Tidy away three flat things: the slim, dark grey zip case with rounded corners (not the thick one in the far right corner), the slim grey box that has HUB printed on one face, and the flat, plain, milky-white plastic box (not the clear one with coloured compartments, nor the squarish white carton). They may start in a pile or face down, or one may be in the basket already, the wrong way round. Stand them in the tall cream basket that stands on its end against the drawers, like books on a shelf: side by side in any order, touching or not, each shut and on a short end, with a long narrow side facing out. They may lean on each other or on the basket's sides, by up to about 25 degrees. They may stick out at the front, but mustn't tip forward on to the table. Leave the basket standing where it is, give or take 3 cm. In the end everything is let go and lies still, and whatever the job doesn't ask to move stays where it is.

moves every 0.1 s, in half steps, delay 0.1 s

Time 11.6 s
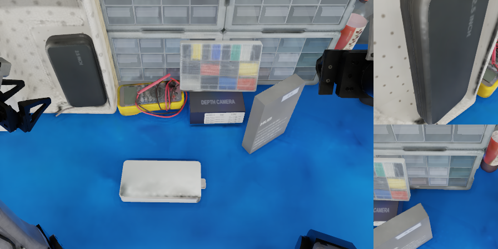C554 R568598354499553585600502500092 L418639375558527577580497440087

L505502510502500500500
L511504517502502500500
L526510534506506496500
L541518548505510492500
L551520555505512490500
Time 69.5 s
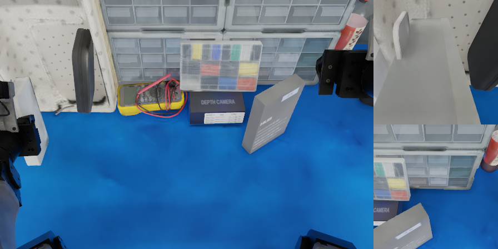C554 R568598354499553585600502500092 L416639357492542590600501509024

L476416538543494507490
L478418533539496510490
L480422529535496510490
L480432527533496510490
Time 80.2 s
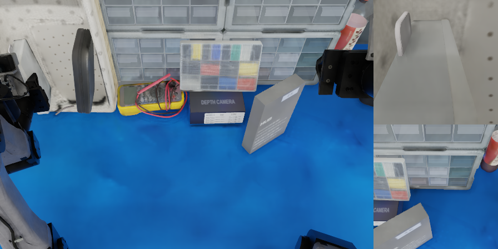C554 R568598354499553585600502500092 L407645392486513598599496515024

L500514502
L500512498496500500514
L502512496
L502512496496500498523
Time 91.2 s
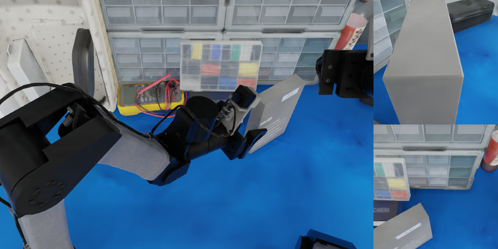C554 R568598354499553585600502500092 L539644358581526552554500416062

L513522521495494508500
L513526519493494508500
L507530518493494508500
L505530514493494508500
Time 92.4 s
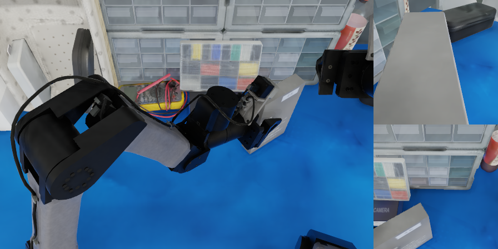C554 R568598354499553585600502500092 L548644364582526551553500415051

L488528505493494508500
L490526505493494508500
L490526505493494508500
L490524505495494508488
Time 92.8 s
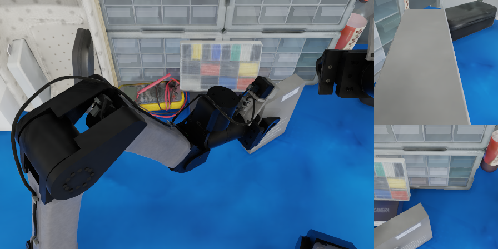C554 R568598354499553585600502500092 L548645364582527551553499415046

L492516504496496506488
L496508502498496502494
hold
hold
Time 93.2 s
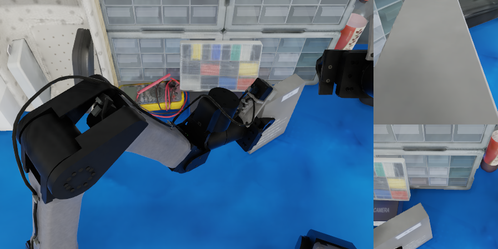C554 R568598354499553585600502500092 L547647364579531553555499417034

hold
L502498498500502500466
L500498498500502500466
L500498500500502500473
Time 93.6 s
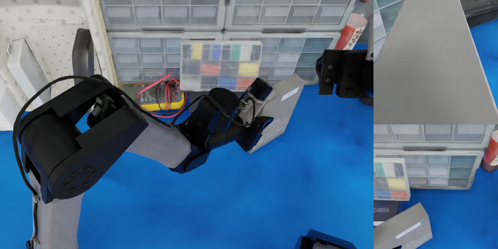C554 R568598354499553585600502500092 L546647364579531553556499417027

L500498500500500500475
L500498500500500500475
L500498500500500500475
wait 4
L496494498
L494488496498500504490
L478468493498496504490
L461448488500492504490
L435440480500484502490
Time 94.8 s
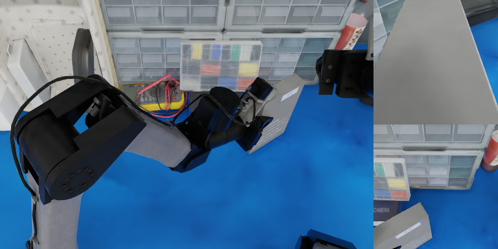C554 R568598354499553585600502500092 L546647364578533553556499417026

L416434475504480498490
L421434479508478494490
L421432483509476491490
L419434483511476489490
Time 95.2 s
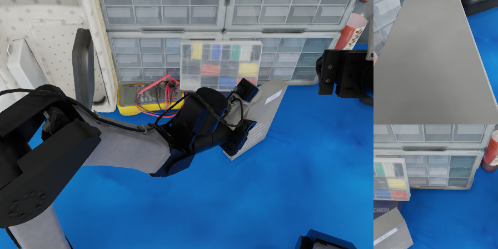C554 R568598354499553585600502500092 L534644359572540557562500422026

L415438479511476489490
L411440479511474489490
L411440481511474489490
L411444481509474489490
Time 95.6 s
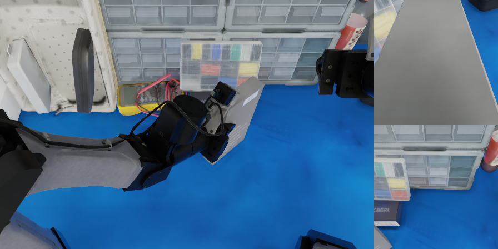C554 R568598354499553585600502500092 L521641355564541565570502429026

L409450486509474489490
L405458488507472492490
L405466490507472492490
L399468494508470494490
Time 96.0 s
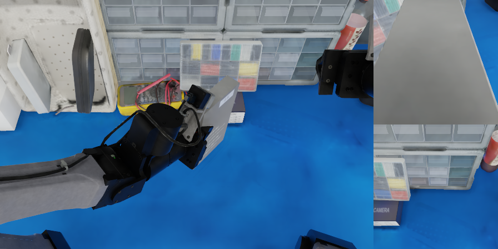C554 R568598354499553585600502500092 L509637350558540571577502436026

L396470496508470494490
L400472496506470494490
L399476494506470494490
L399482494506472494490
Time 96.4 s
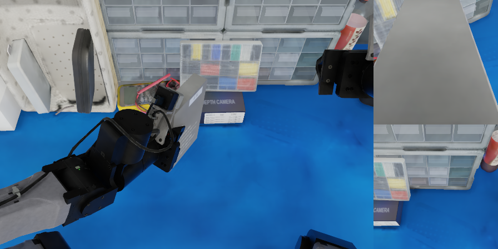C554 R568598354499553585600502500092 L495634348548540578584503446026

L403486494506474494490
L404488496504474494490
L406488496504476494490
L414492497504478494490
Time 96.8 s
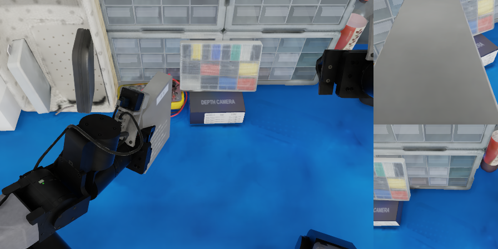C554 R568598354499553585600502500092 L479633347537540584591502459026

L418492497506482494490
L422492495508486494490
L434488496510490493490
L436482504512490495490
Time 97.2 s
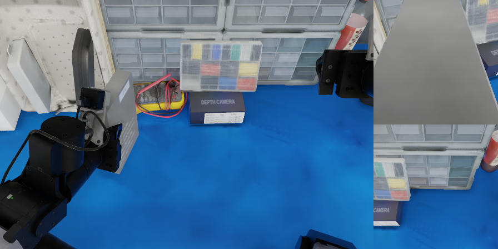C554 R568598354499553585600502500092 L463632347524540588597499474026

L441480512514492495490
L437478518516492497490
L437476522520492499490
L439476526520494503490
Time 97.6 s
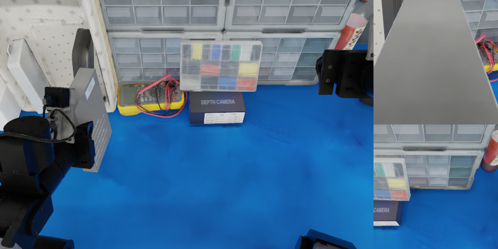C554 R568598354499553585600502500092 L449633348512540591599497488026

L440474532522494505490
L462464530524502505490
L466460532528502506490
L468456530529502508490
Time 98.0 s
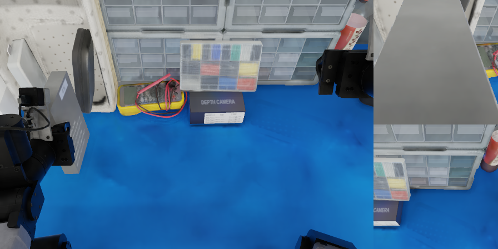C554 R568598354499553585600502500092 L437636350503544590600495499026

L464458530529500510490
L464460528527498510490
L472458526527502510490
L482456525527504510490
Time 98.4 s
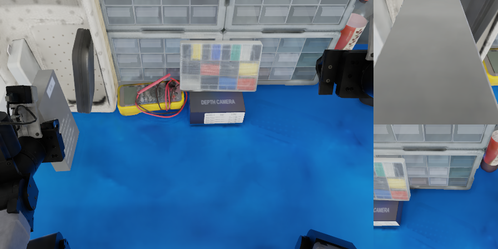C554 R568598354499553585600502500092 L431637352498544590600495504026

L483456521525504512490
L487456521525504512490
L485458519525502512490
L483458519525502510490
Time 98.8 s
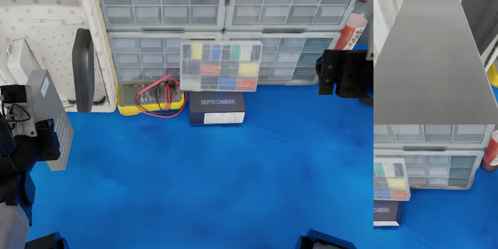C554 R568598354499553585600502500092 L428638353496544590600495507026

L483460519523502511490
L485460517523502511490
L493458516523506513490
L497454516525506512490
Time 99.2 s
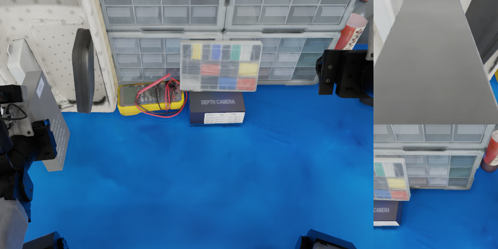C554 R568598354499553585600502500092 L425639353494546589599495510026

L499452516525508512490
L499452516525506512490
L499452516525506512490
L499456516525506510490
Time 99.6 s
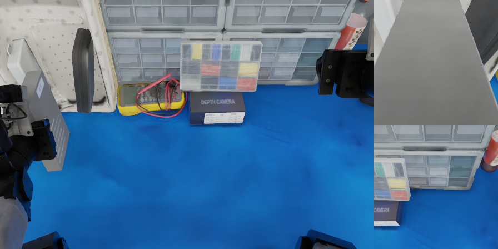C554 R568598354499553585600502500092 L425639354494545589599496509026

L499460512521504509490
L497468510516502507490
L498474508512502505490
L498484506508500503490
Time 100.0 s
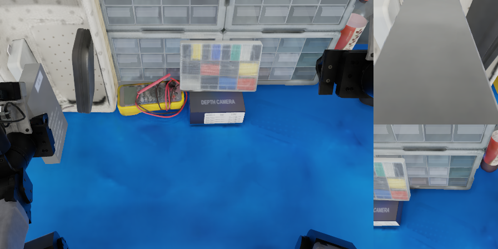C554 R568598354499553585600502500092 L425635355495538592600498506026

L498494502
hold
hold
L498504498
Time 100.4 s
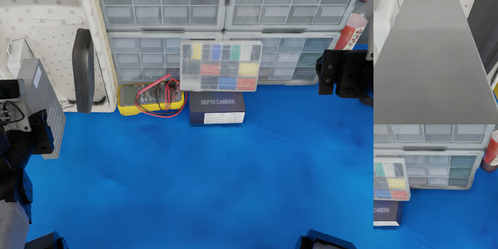C554 R568598354499553585600502500092 L425633356495535594600499506026

L498504498
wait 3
L497496510504498502490
L493490520508498502490
L492492539512498503490
L491494555514498503490
L494502564514498501490
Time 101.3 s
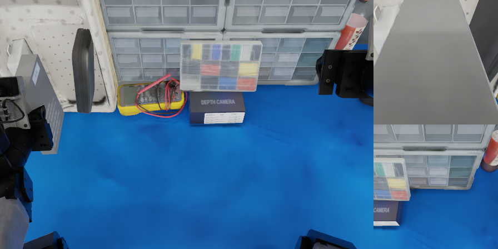C554 R568598354499553585600502500092 L424633358494532595600501506026

L494500568518496501490
L492494573518496501490
L491488579518494501490
L491486585516496501490
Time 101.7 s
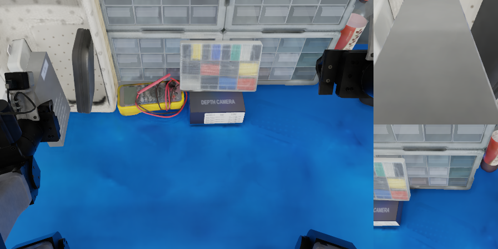C554 R568598354499553585600502500092 L424640367495532594600500505026

L489476589516496501490
L489454575520496503490
L492458573518496503490
L494472566514496501490
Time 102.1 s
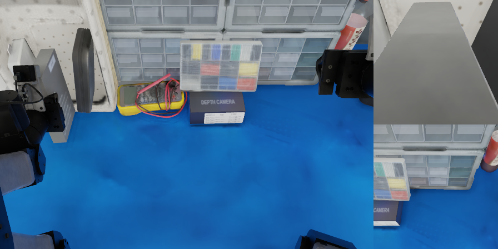C554 R568598354499553585600502500092 L424643376496532595600499505026

L494476561512496501490
L495488548510496501490
L496504536506496500490
L496508530504494500490
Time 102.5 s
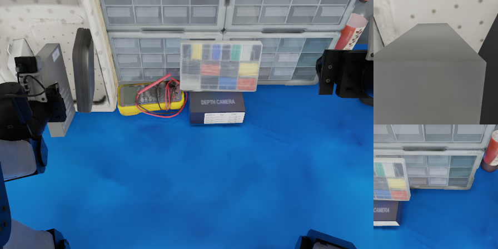C554 R568598354499553585600502500092 L423641382496527596600500504026

L495516524
L495524520496494498490
L497532518494494498490
L497534516492494498490
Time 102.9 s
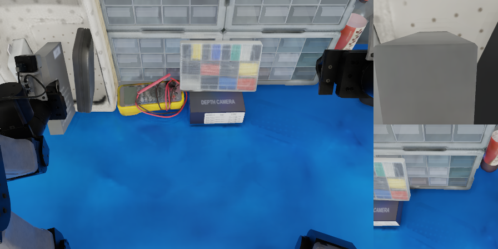C554 R568598354499553585600502500092 L423640383496523597600500504026

L497540514492494498490
L497546514488494499490
L497548514488494499490
L497548514486494497490
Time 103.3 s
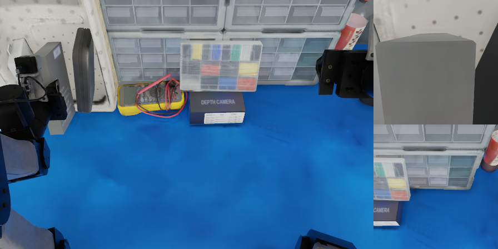C554 R568598354499553585600502500092 L423640383496521598600500504026

L497548514484494497490
L497548514484496497490
L497548514484496497490
L497548514484496497490
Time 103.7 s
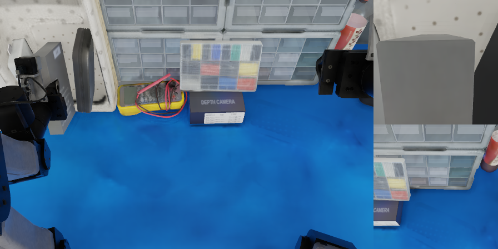C554 R568598354499553585600502500092 L423640383496520598600500504026

L497548514482496497490
L497548514482494497490
L497548514482494497490
L497548514482494497490
L497548514482494497490
L497548514482494497490
L497548514482494497490
L497548514482494497490
L500500500500500500490
hold
L500492502
L502492502
L500492502
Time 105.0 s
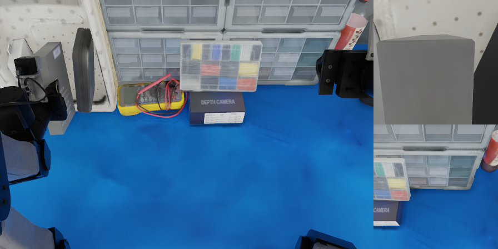C554 R568598354499553585600502500092 L423640383496520598600500504026

L500494504
L500494504
L500494504
L500500502498500500507
L502506500496498498500
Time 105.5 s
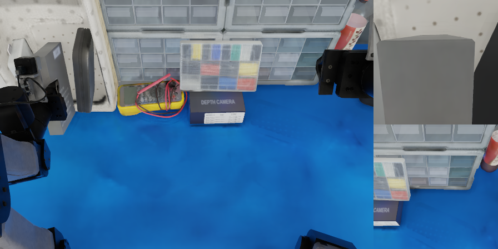C554 R568598354499553585600502500092 L423640383496520598600500504026

L503514488492498497500
L502522474488498497500
L502526462484498497500
L503534454482498497500
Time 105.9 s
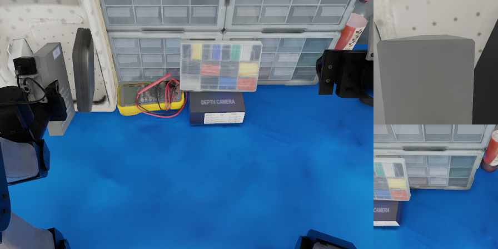C554 R568598354499553585600502500092 L424640381496521598600500504027

L501540454480500497500
L501544458480500497500
L502542466480500497500
L506544470482502497500
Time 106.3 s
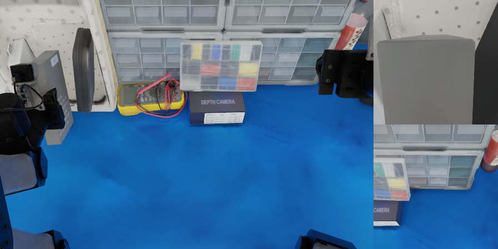C554 R568598354499553585600502500092 L423640376495524597600499505027

L504546470482502497500
L504548470482502497500
L504550468480502495500
L504552468480500495500
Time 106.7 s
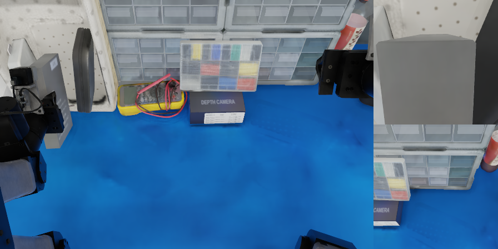C554 R568598354499553585600502500092 L423640374495525597600500505027

L504554468480500495500
L504554474480500495500
L505552478480500495500
L505552482480500495500
